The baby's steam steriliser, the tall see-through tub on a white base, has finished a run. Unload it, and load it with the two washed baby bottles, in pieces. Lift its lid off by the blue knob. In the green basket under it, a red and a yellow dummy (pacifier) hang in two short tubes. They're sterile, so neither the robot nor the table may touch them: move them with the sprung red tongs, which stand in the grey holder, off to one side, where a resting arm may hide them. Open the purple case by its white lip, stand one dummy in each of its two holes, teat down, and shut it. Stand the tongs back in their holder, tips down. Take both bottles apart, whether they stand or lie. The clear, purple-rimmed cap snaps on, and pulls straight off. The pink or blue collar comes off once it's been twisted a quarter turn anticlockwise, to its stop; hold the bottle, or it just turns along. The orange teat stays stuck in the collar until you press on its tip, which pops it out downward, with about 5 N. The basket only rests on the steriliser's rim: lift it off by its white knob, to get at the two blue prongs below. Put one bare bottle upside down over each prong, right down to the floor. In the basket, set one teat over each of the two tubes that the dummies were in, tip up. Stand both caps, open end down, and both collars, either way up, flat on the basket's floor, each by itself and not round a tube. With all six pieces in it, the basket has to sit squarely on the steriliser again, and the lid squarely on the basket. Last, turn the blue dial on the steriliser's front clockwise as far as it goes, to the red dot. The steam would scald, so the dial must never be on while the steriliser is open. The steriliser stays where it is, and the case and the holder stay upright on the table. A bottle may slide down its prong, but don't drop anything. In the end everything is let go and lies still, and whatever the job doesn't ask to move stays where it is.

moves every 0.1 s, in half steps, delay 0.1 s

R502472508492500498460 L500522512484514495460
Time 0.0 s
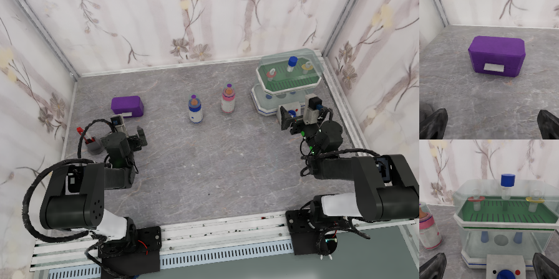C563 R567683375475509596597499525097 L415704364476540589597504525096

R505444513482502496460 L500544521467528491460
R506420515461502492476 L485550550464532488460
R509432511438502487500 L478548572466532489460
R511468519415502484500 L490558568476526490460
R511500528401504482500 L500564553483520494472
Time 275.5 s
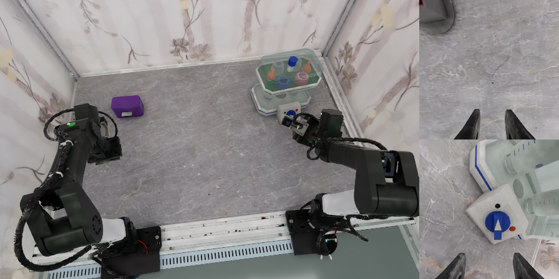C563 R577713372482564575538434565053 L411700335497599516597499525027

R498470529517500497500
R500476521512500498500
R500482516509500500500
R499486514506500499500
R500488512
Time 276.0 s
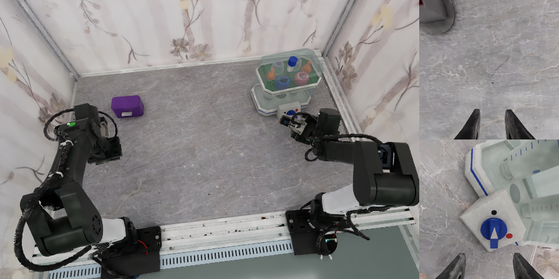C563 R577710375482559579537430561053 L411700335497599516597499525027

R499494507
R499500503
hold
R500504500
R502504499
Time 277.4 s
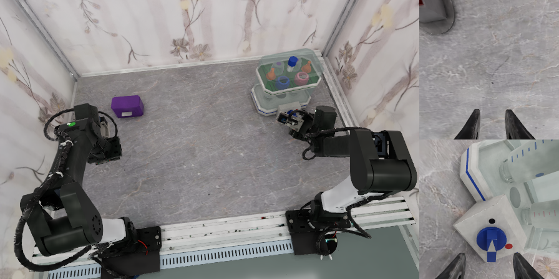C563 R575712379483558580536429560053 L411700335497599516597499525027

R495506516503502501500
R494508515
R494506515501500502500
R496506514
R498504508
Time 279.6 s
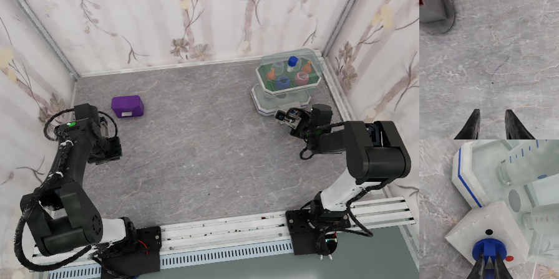C563 R574714383483558580544432559011 L411700335497599516597499525027

R499502498482554579490
R499502498482558586490
R499502498481560589490
R499502498479560590490
R499502498479560590490
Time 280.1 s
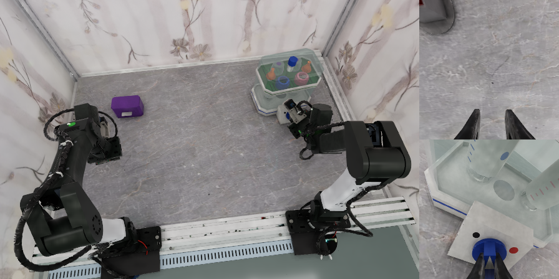C563 R574714383483558580586469541011 L411700335497599516597499525027

R499502498479560590490
R497502499479560590490
R496502497480560591490
R496502497480560591490
R496502497479560590490
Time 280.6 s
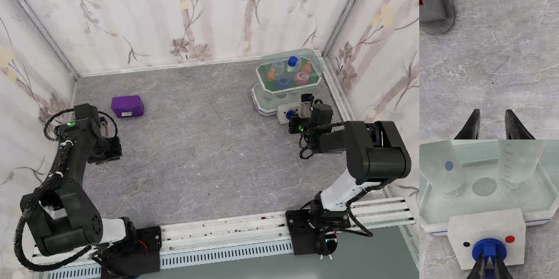C563 R575714383483558580598521506011 L411700335497599516597499525027

R496502497481560589490
R496502497481558589490
R495502498482556586490
R495502498486548572490
R495502498488538560490
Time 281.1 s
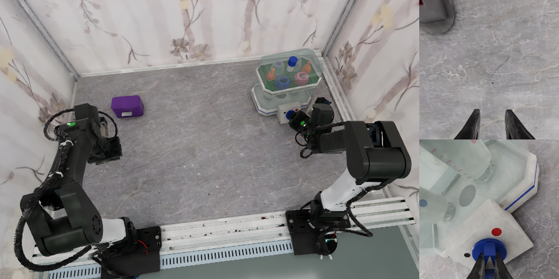C563 R575714383483558580571563470011 L411700335497599516597499525027

R495502498492524539490
R495502498497512523490
R495502498498504513490
R495500498499504510490
R495500498499504510532
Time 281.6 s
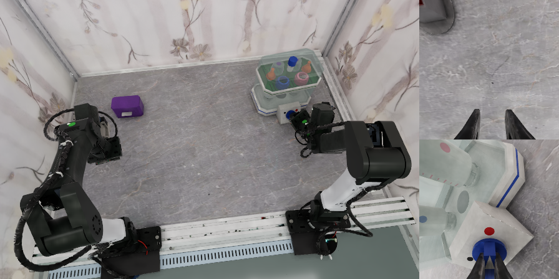C563 R575714383483558580560571462011 L411700335497599516597499525027

R495500498499502510532
R496500500500502504523
hold
hold
R504502500
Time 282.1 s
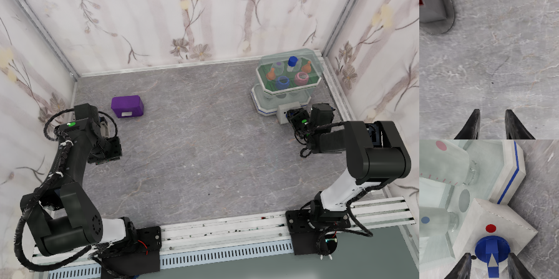C563 R573714383481557580554574460042 L411700335497599516597499525027

R511488478
R515476457
R519462439
R518456435
R514480451494498497500
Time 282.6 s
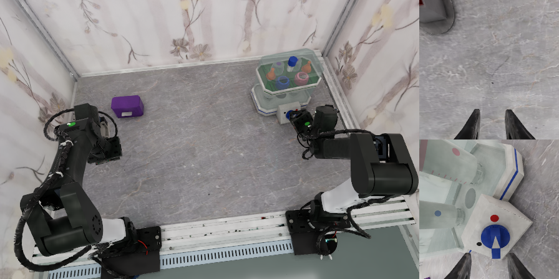C563 R575706377482553583555575464042 L411700335497599516597499525027

R505508465489496497500
R502528476485496497500
R501528481487496498500
R503522485489498497500
R504518486492498498500
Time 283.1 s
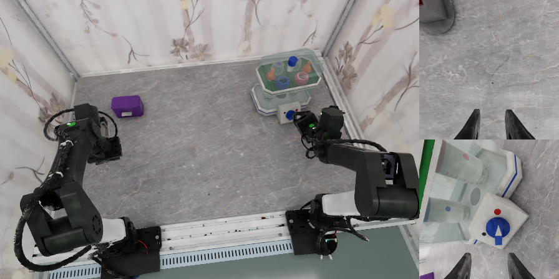C563 R575705374481554582555575463042 L411700335497599516597499525027

R503516489494498497500
R503510494
R501504497
hold
hold
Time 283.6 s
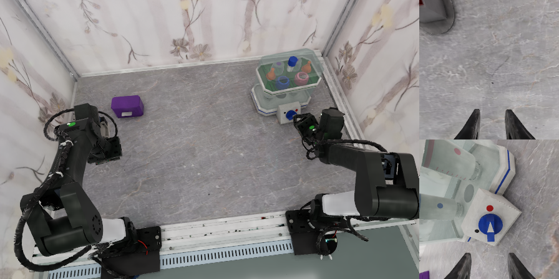C563 R576707373481558580557572461042 L411700335497599516597499525027

hold
hold
hold
hold
hold
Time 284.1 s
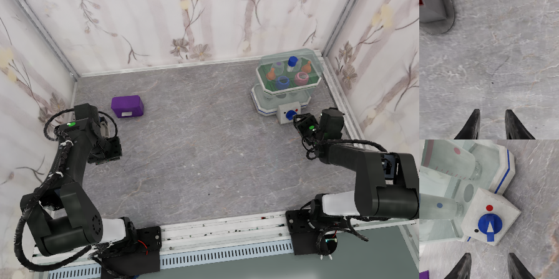C563 R576707373481558580557572461042 L411700335497599516597499525027

hold
hold
hold
hold
hold
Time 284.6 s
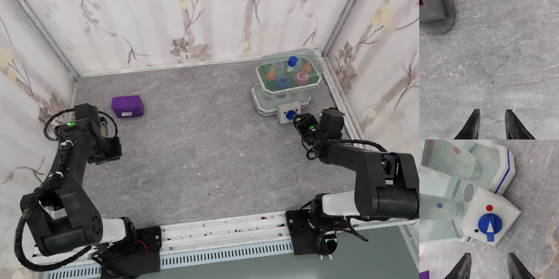C563 R576707373481558580557572461042 L411700335497599516597499525027

hold
hold
hold
hold
hold
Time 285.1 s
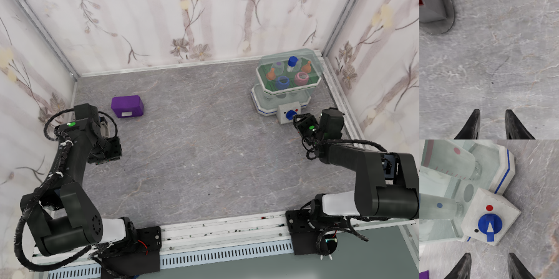C563 R576707373481558580557572461042 L411700335497599516597499525027

done
